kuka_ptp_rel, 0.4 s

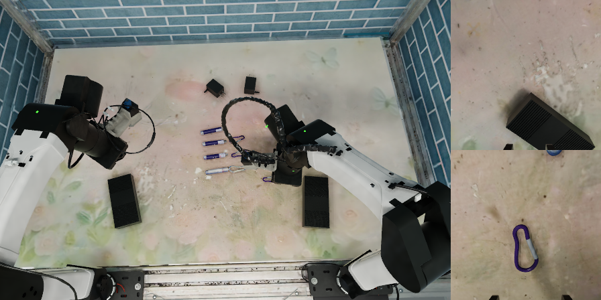R joints 28 97 64 -53 -4 -53, 265 -151 54, 1 10 -100, 99 -16 -1, 40. L joints -9 89 78 -70 4 27, 302 245 157, 14 -9 -99, -60 -80 -1, 21. Camera 52 -13 828, 35 0 -94, -3 -100 -2

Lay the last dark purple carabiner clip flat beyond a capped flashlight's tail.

R: PTP_REL {A1 0.08, A2 1.69, A3 -2.35, A4 4.02, A5 -0.19, A6 -0.30}
R: GRIP(41.2)
L: GRIP(20.3)
